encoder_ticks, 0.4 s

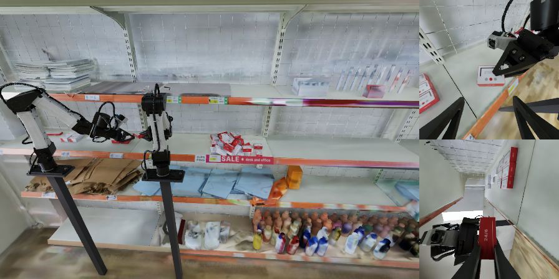R joints 8 90 22 32 -71 53, 247 -114 118, 12 97 -19, 1 -20 -98, 18. L joints -67 89 38 22 -19 -17, 215 -56 129, 62 -63 -46, -67 -74 11, 78. Camera -758 -599 666, 87 6 -49, 7 -100 0
2140,3073,2302,2407,1237,2653,18,1287,3064,2480,2299,1832,1852,78

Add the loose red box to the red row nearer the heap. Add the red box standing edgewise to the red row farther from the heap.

2140,3073,2302,2407,1237,2653,0,1303,3130,2502,2399,1854,1851,79
